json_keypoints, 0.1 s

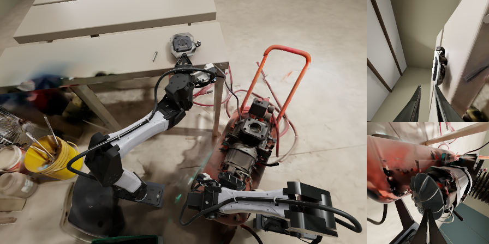R 95 -67 539, 60 -22 -77, 74 -20 64, 0. L 448 157 848, 98 17 10, 11 -5 -99, 24. Camera -86 8 1343, 47 18 -87, 20 -98 -9
{"right": {"points": [22.3, -40.3, 631.3, 87.2, -65.1, 533.0, 102.0, -69.2, 545.8]}, "left": {"points": [330.6, 137.6, 835.7, 450.8, 156.3, 826.3, 445.8, 158.6, 869.9]}}

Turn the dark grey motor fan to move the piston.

{"right": {"points": [35.0, -49.9, 631.6, 104.8, -76.2, 537.0, 119.0, -79.8, 550.6]}, "left": {"points": [328.8, 134.7, 817.3, 448.5, 153.6, 803.4, 445.3, 154.4, 847.5]}}
